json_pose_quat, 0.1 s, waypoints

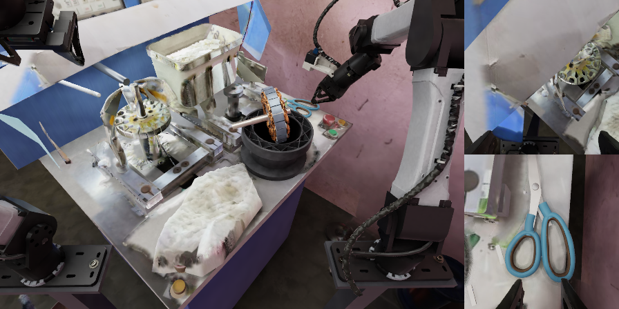R 475 -285 55, 31 42 -85, 81 -59 0, 36. L 192 256 315, 46 2 -89, 1 -100 -2, 93. Camera -204 -16 506, 70 -2 -71, -2 -100 1
{"right": {"position": [0.475, -0.285, 0.055], "rotation": [0.122, -0.858, -0.435, -0.245], "gripper": 0.036}, "left": {"position": [0.192, 0.256, 0.315], "rotation": [0.010, -0.971, -0.005, -0.237], "gripper": 0.093}}

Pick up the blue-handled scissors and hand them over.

{"right": {"position": [0.478, -0.275, 0.050], "rotation": [0.143, -0.842, -0.457, -0.251]}}
